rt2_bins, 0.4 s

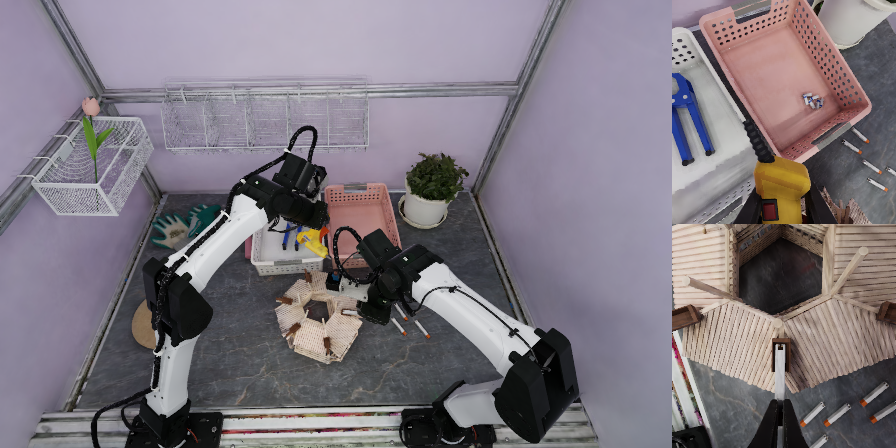R 209 -117 146, 8 33 -94, 96 -26 -2, 6. L 434 -23 218, 42 -43 -80, -47 -86 21, 29. Camera -136 -53 874, 64 -1 -77, -2 -100 0

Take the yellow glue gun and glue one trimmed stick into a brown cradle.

0 129 130 128 128 128 128 255 128 128 128 128 128 128 255
